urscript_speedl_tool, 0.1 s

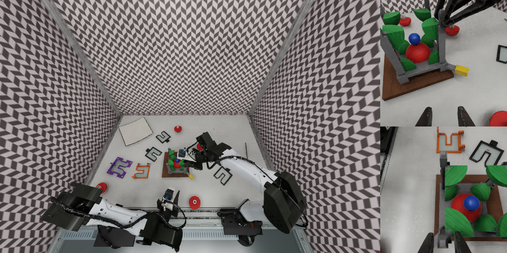R -30 647 270, -73 69 -2, -2 0 100, 21. L -79 687 142, 33 35 88, 94 -1 -35, 26. Camera 799, -1 77 63, 100 1 0

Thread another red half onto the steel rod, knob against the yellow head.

speedl(in_tool([0.000, 0.006, -0.058, -0.03, -0.04, 0.01]), a=5) # right
rq_move(151) # right
speedl(in_tool([0.000, 0.000, 0.000, 0.00, 0.00, 0.00]), a=5) # left
rq_move(183) # left
